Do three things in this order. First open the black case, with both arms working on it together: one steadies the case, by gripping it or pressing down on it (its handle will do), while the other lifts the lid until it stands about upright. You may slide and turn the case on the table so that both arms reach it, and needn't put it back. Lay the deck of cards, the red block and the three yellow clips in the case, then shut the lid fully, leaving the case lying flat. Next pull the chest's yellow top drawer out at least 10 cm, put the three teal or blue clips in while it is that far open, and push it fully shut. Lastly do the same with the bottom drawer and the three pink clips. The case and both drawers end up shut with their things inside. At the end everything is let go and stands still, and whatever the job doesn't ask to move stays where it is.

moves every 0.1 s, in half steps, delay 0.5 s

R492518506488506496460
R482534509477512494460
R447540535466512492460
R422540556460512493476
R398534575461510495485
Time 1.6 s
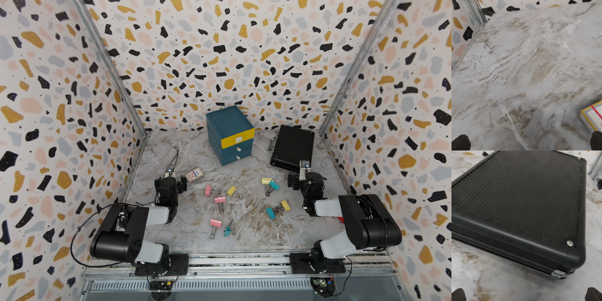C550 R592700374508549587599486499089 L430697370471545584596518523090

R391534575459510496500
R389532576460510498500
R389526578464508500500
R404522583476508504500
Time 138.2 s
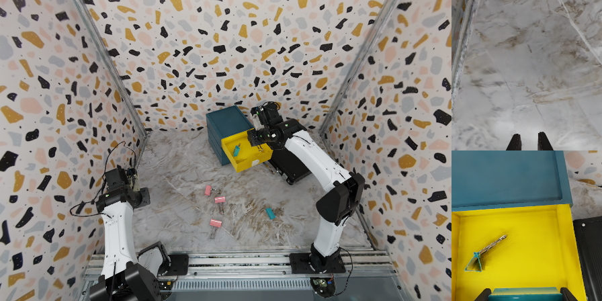C550 R529653391473580554591503540049 L411683332486592537596503529011

R502528499
R496498505506496506490
R493474512510496508490
R492470513510496508490
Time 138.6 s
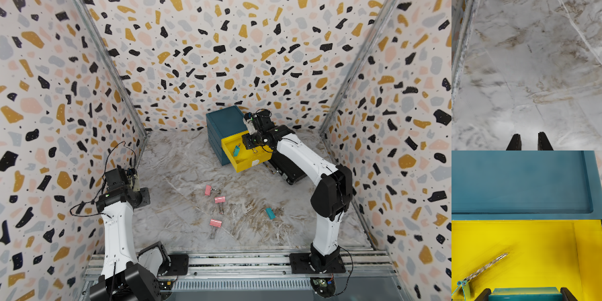C550 R526667395472580553590501544049 L411683332486592537596503529011

R493472512510498508490
R492472510510498508490
R494474509509498506490
R496478505506498506490
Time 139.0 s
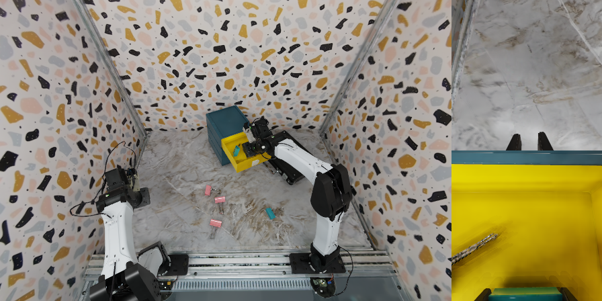C550 R528676393475583549589501545049 L411683332486592537596503529011

R498486501
R500494500
hold
R499504498
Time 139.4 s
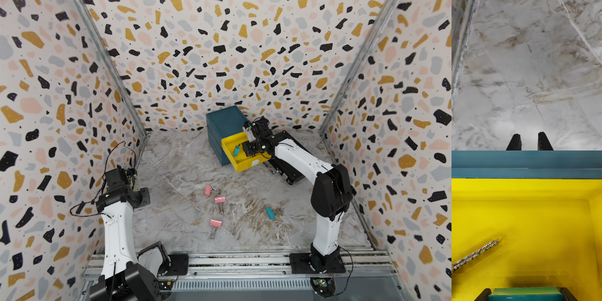C550 R527675394474582551589501545049 L411683332486592537596503529011

R501504497
R502504499
R502504499
R502504499
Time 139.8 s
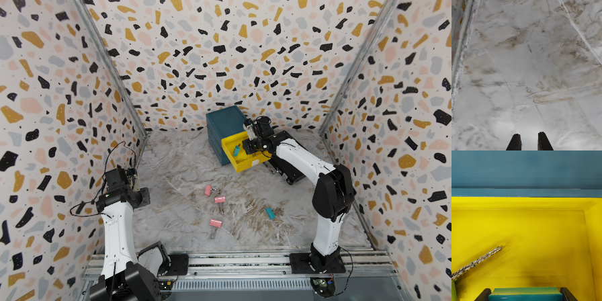C550 R527672395471580553589502546049 L411683332486592537596503529011

R502504499
R502504499
R502504499
R502504499
R502504499
R502504499
R500504500
R499504498
R502504499
R503510493495500496517
R506514487492500496517
R511498476487498492514
R515480468482498491500
R508426461484490494500
R500380457487482499500
R511376418494456502500
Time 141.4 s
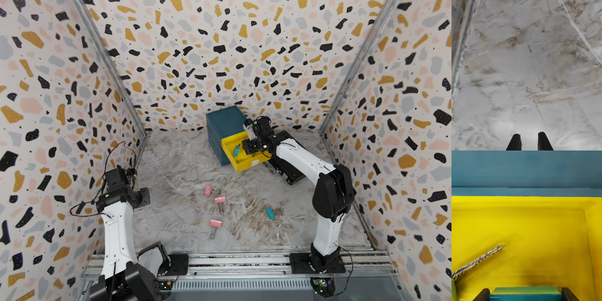C550 R527672395471580552589502546058 L411683332486592537596503529011

R526396377498434501500
R551460341494418492500
R558488330498408487500
R555542341501402480500
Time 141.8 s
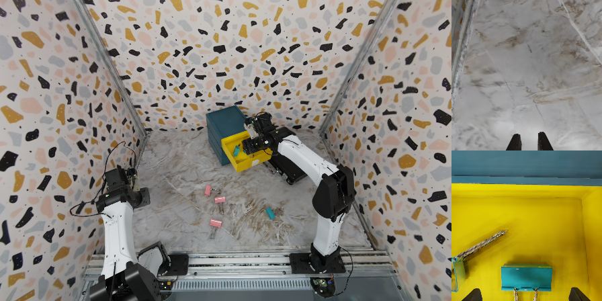C550 R528665391472583548588502548065 L411683332486592537596503529011

R549588357502400477500
R545630376501402473500
R544646392501404473500
R541652403504404473500
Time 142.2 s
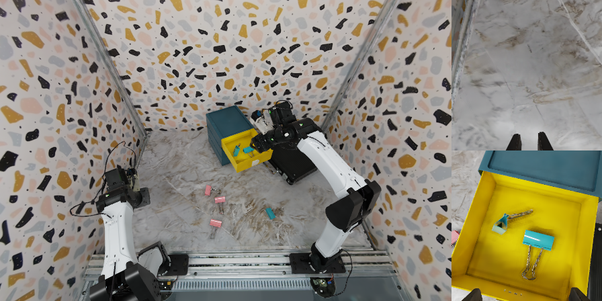C550 R533648379461582542575502566065 L411683332486592537596503529011

R539652410505404475500
R536654416503406479500
R532654421501410480500
R523628434493426486500
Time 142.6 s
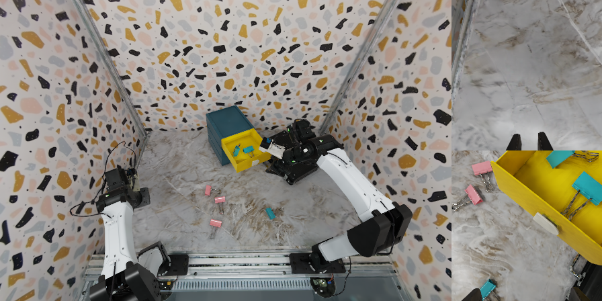C550 R547661355457588520535496594065 L411683332486592537596503529011

R517610443487442487500
R508566466490464492500
R506536477492478496500
R502516484495488496500
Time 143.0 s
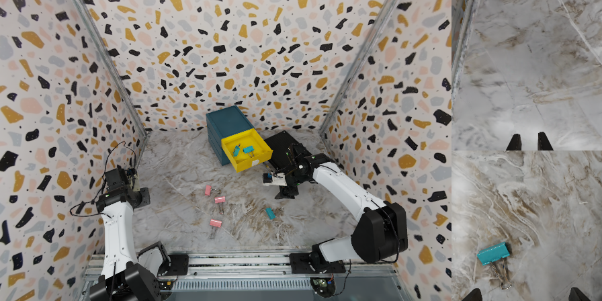C550 R555686341466594501491496600065 L411683332486592537596503529011

R502512484493494497500
R503512483491496497500
R502512482489496495500
R502512482489498495500
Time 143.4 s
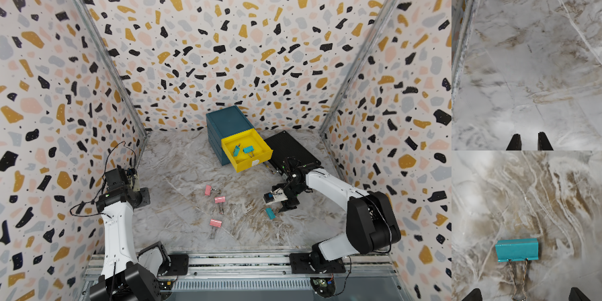C550 R557701334472595489466500594065 L411683332486592537596503529011

R502508482491498497500
R504504485492500498500
R505502489494500499500
R503502493
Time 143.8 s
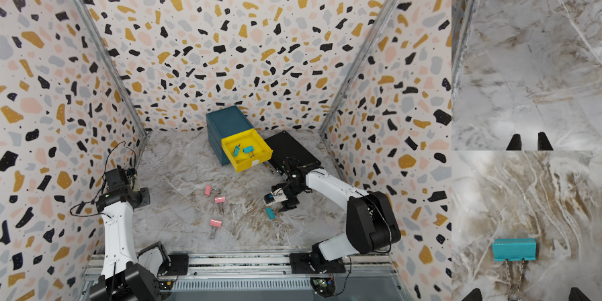C550 R557701335472595491463498593065 L411683332486592537596503529011

hold
hold
hold
hold
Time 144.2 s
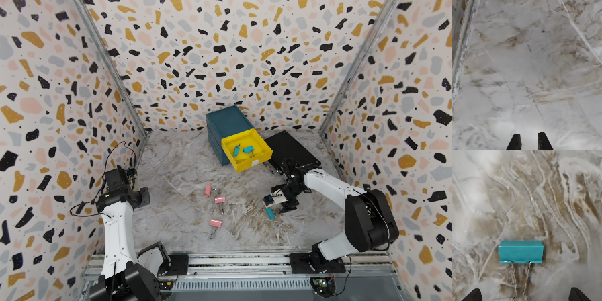C550 R557702333473595487462502592065 L411683332486592537596503529011

R483514518509502503510
R471530536519502507510
R464554529516502506505
R460568519513502506500
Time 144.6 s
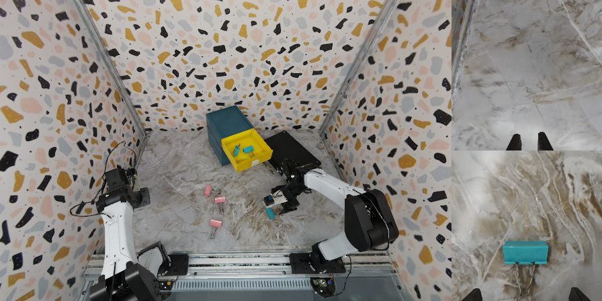C550 R558703332474595486462503592065 L411683332486592537596503529011

R471562500504504502500
R482550488497504499500
R487524499
R489510509504506502500
R490500514505504504500
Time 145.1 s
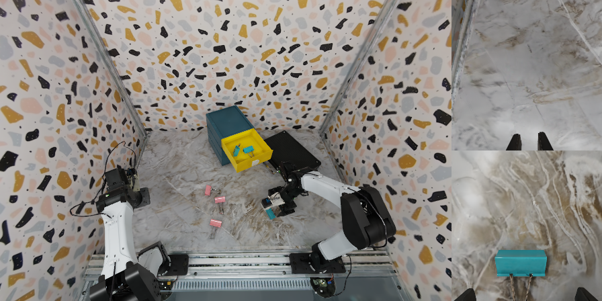C550 R555709332473595487461501592074 L411683332486592537596503529011

R491498516505504504500
R492498513504504502500
R492498513504504502500
R493498512
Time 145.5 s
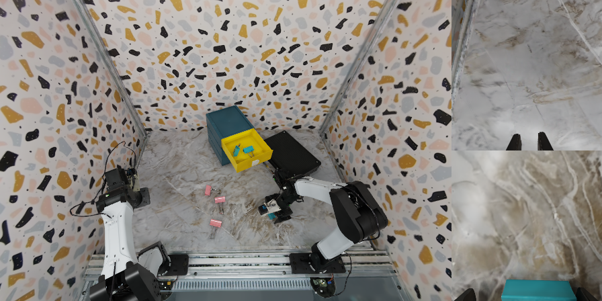C550 R554717328475595483460506592074 L411683332486592537596503529011

R494498509
R494498506
R495498503
R497498502
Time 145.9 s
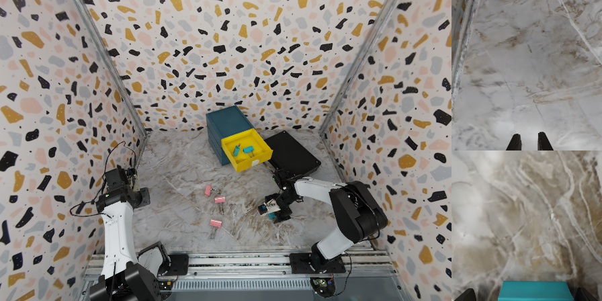C550 R553717329474595484462505592074 L411683332486592537596503529011

R497498502
R499498503
R499498503
hold
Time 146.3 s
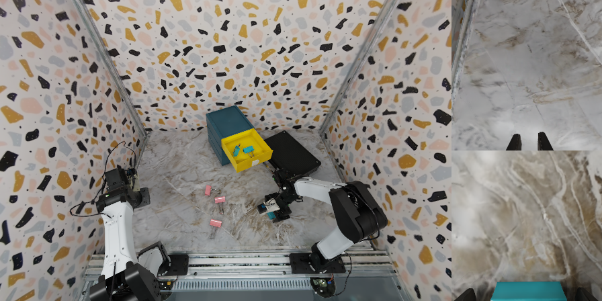C550 R553717330474595485463504593074 L411683332486592537596503529011

hold
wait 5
R499500498500500500460
R499500498500500500460
R500498500500500500476
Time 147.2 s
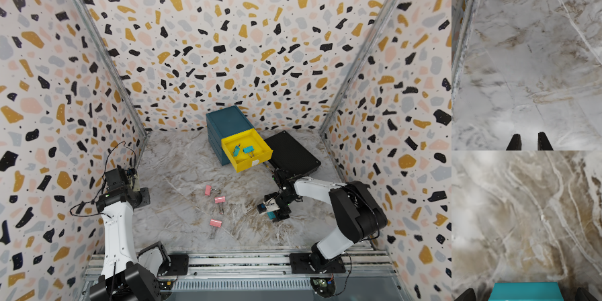C550 R553717330474595486463504593074 L411683332486592537596503529011

R500500500500500500485
R500500500500500500485
R500500500500500500485
R503500493497500499490
R504500485493500497490
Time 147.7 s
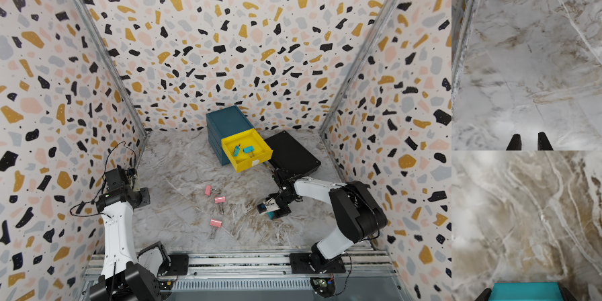C550 R553717330474595486463504593048 L411683332486592537596503529011

R508474476489502498490
R510450467483504497490
R503402483491522504490
R494362502498538508490
R482342538504556514490
R477342566507568517490
R474356584504576517490
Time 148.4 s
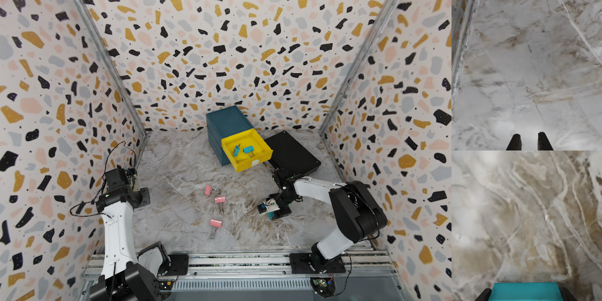C550 R553717329474595484463505593048 L411683332486592537596503529011

R476364590501580516490
R474362599504582517490
R475364608506584516490
R475376622506586516490
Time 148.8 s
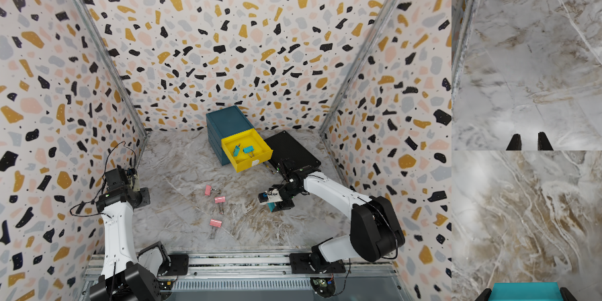C550 R550695334467594493478499598049 L411683332486592537596503529011

R474386630507588517490
R469400645509590518490
R467408656512592521490
R461432665513590523490
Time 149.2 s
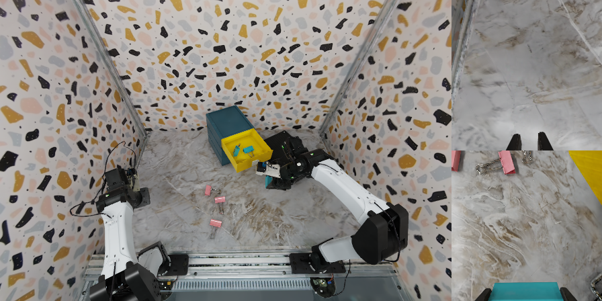C550 R545671349457589513515492599049 L411683332486592537596503529011

R458450672515588523490
R453466668518578527490
R450472663523568531490
R459486626527548530490
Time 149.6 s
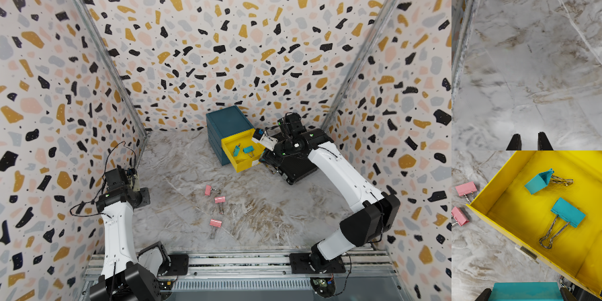C550 R538653368458585533552493585049 L411683332486592537596503529011

R468496593532534529490
R485530553522520519490
R494554530517514511490
R506548508509510503490
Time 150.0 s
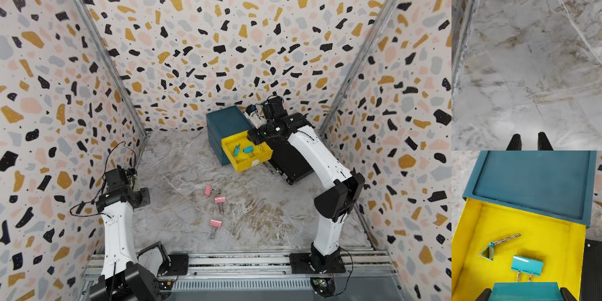C550 R529648389464581547577497564049 L411683332486592537596503529011

R511532498508508502490
R508486504514508503490
R505458511519506504490
R503454515519506504490
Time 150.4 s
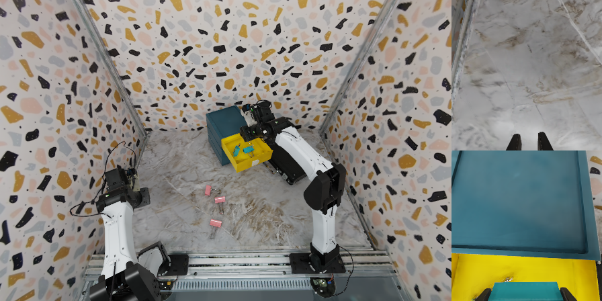C550 R523660402467577554587503549049 L411683332486592537596503529011

R502454513519506504490
R503454512519506504490
R503456512519506504490
R503458512517506503490
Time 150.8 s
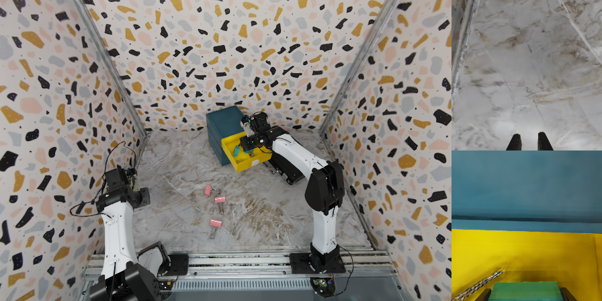C550 R524673400469581550588504548049 L411683332486592537596503529011

R501468512512504504490
R501486509507502503490
R501500504
R500506500
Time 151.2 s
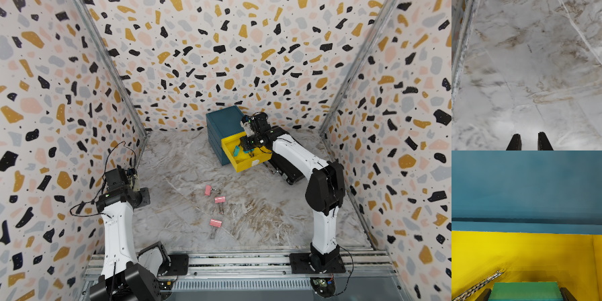C550 R524672400469580552588503548049 L411683332486592537596503529011

R502508499
R502508499
R502506499
R502506499
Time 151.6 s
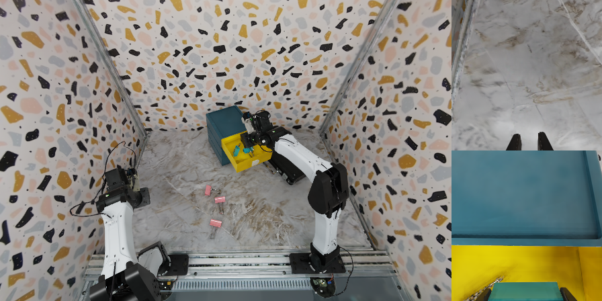C550 R524667402468575558589502546049 L411683332486592537596503529011

R502506499
R499504498
R499504498
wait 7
R503508493496500498518
R505514489492500496518
R509498482488500493514
R515480476484500491500
R511426483492500496500
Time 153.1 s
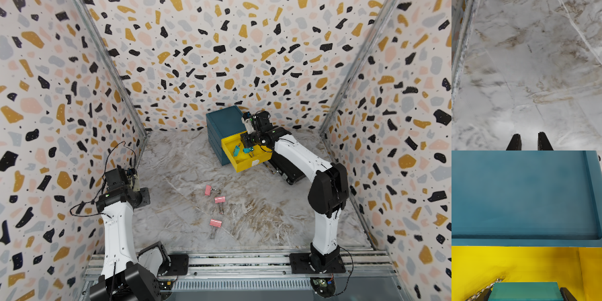C550 R524667402468575558589502546049 L411683332486592537596503529011

R504386492502500499500
R507378481513500506500
R513394465521500510500
R526450437514502507500
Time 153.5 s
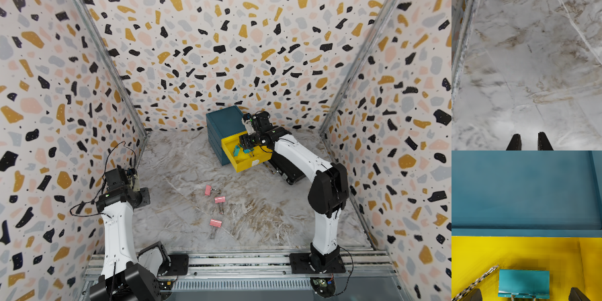C550 R525668400470578555589502546065 L411683332486592537596503529011

R529466424514502507500
R533476416517502508500
R536486416517504508500
R535496415520504508500
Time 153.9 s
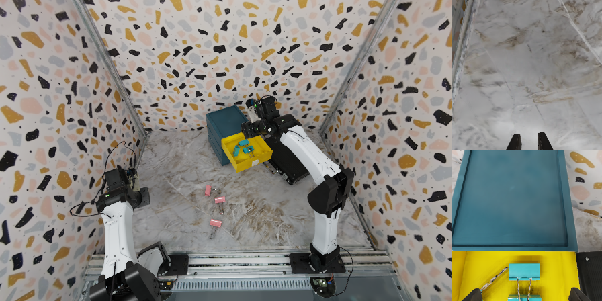C550 R525648400467573559589502546065 L411683332486592537596503529011

R530500415522506512500
R510536431522504512500
R495568448519502511500
R486598483509502506500
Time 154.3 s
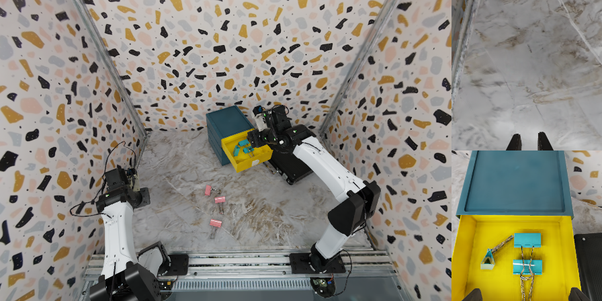C550 R531646384466572561588502547065 L411683332486592537596503529011

R485612510500502500500
R482570541500504500500
R474540558502502499500
R464512576503502501500
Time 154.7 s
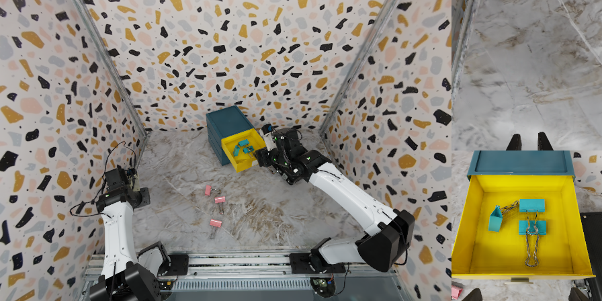C550 R537653367464568564588502547065 L411683332486592537596503529011

R457492591504502502500
R450478610507502503500
R448480616507500503500
R447486619
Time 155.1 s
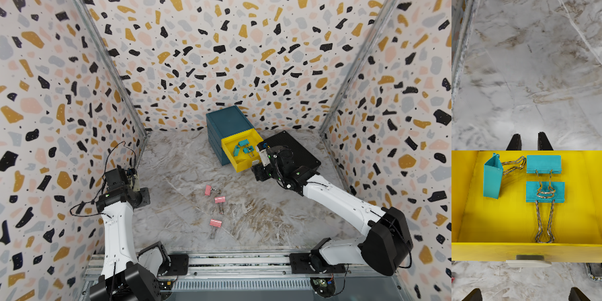C550 R535672365466572561588502548065 L411683332486592537596503529011

R449490618503498501500
R454490607
R458490600
R469492573504500499500
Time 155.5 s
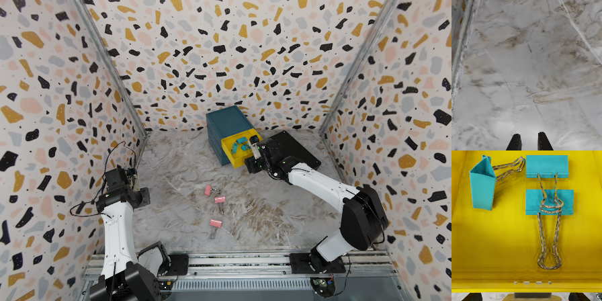C550 R530675375467574559589502546065 L411683332486592537596503529011

R479496555
R485498543
R485496543504500499500
R492500534
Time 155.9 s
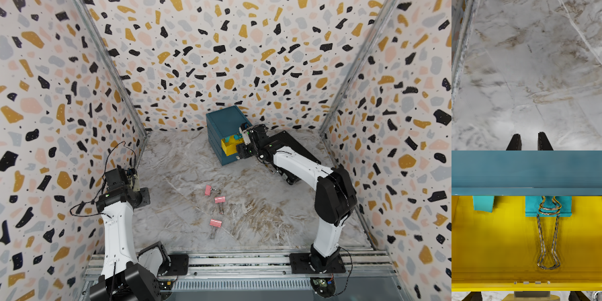C550 R520674395467573560589502546065 L411683332486592537596503529011

R498504523
R499504517
R499504517
R499504517
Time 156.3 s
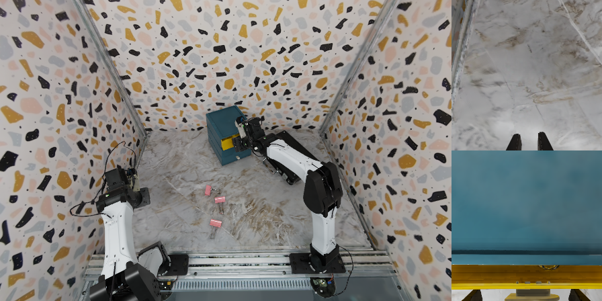C550 R516672402467572561589502546065 L411683332486592537596503529011

R500504514
R501502509
R500498507
R499496506
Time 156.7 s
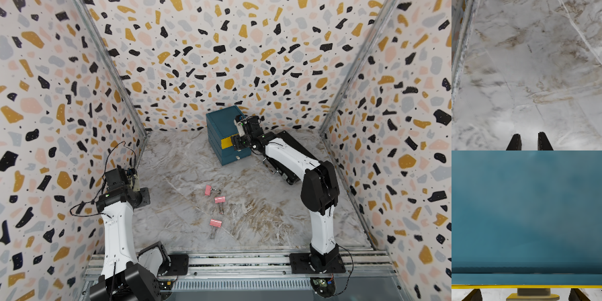C550 R515672404466572561589502546065 L411683332486592537596503529011

R499496506
R499496506
R499496506
R498494504
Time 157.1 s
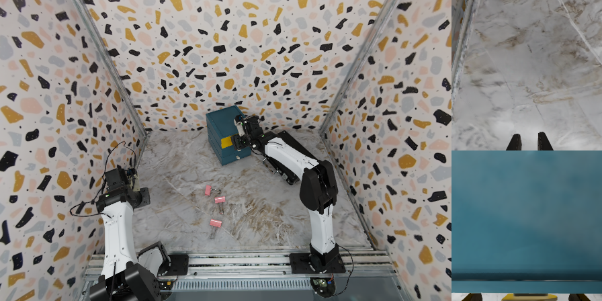C550 R515673405467572561589502546065 L411683332486592537596503529011

R498494504
R498494504
R497494502
R498494501
R498496501
R498496501
R498496501
R498496501
R498496501
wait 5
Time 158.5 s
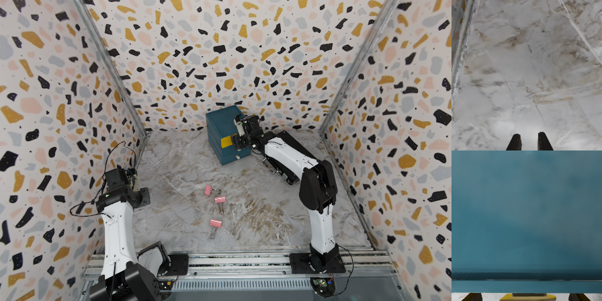C550 R515673406467572561589501546065 L411683332486592537596503529011

R501470494509500506482
R503442491519500511482
R509442477527500516489
R513444462534500518500
R515480461534500518500
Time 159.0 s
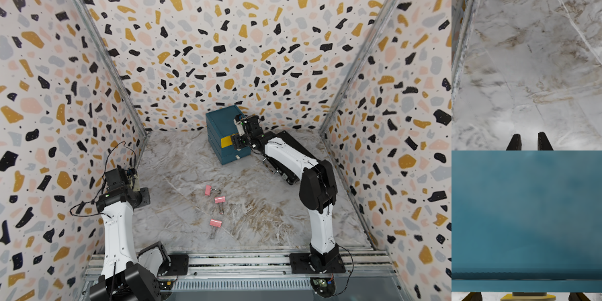C550 R515673407467571562589501546065 L411683332486592537596503529011

R511514469531500518500
R509550477526502514500
R509568477522502512500
R508566476524502511500
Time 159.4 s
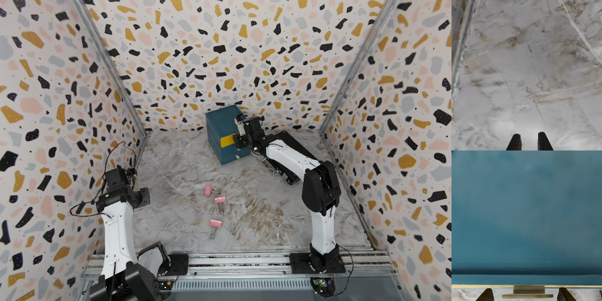C550 R515670406463564567589502546047 L411683332486592537596503529011

R508566476525502512500
R508580476520500508500
R507600471513500506500
R514628460499500496500
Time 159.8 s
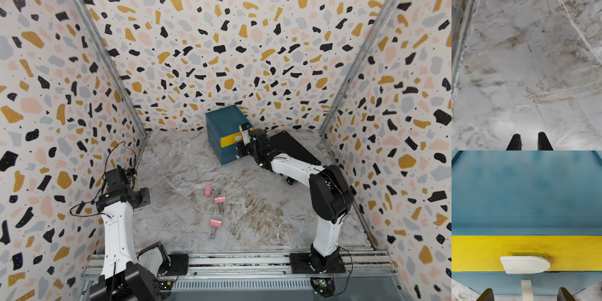C550 R518676402459551575588502547047 L411683332486592537596503529011

R520646451488500489500
R516606458487500487500
R509562470489500491500
R504526481496500493500
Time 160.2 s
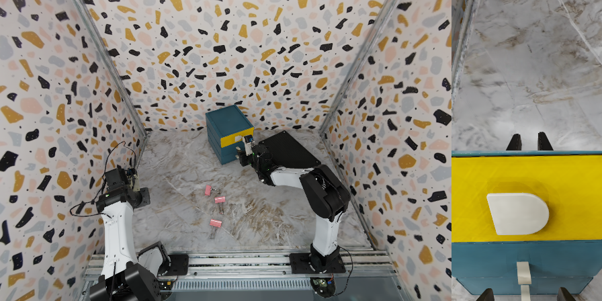C550 R519685400457541581589503546047 L411683332486592537596503529011

R502518482496498493500
R504524481493498493500
R504530478490498492500
R506528479490500492500
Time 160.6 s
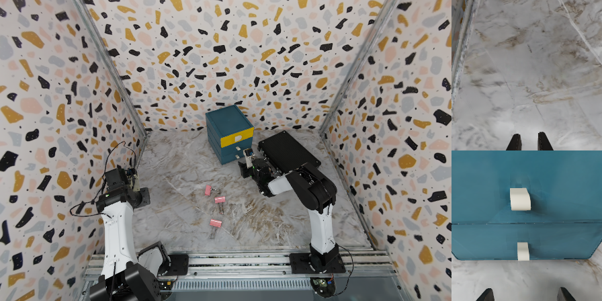C550 R522704395458543580589502546047 L411683332486592537596503529011

R504522485493500493500
R504514492494500494500
R505506497
hold
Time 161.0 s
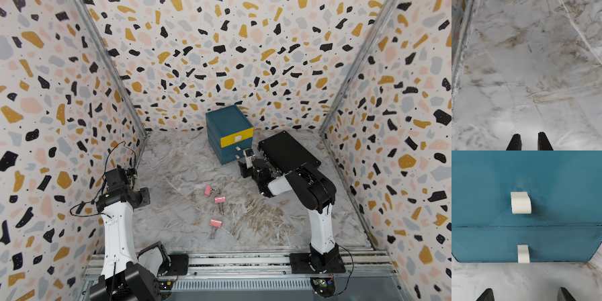C550 R522704395457541580589502546047 L411683332486592537596503529011

hold
R501494502
R499492503
R499492503
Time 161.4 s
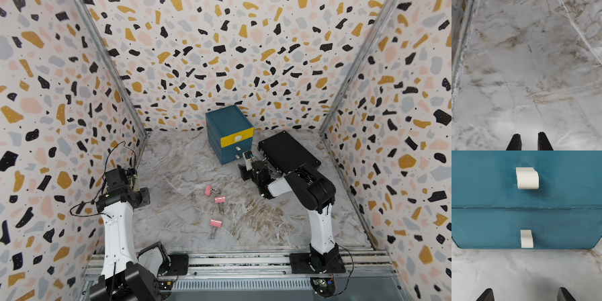C550 R522707393458545579589501547047 L411683332486592537596503529011

R499492503
R498492501
R498492501
R498492501
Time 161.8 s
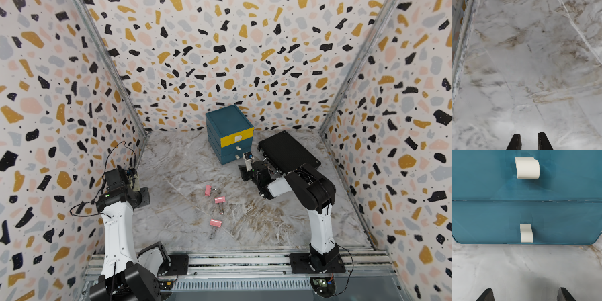C550 R522708392459547578589501547047 L411683332486592537596503529011

R499494503
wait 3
R488512522497500499500
R478524546496500498500
R465530571
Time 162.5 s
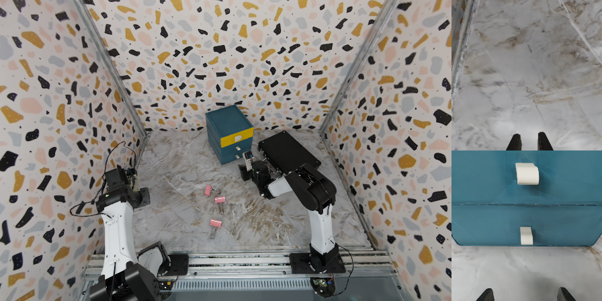C550 R522707393458546578589501547047 L411683332486592537596503529011

R461546579493498497500
R473550561492500496500
R485542546493500497500
R494534523495498496500
R496532512495498496500
R501536504493498497500
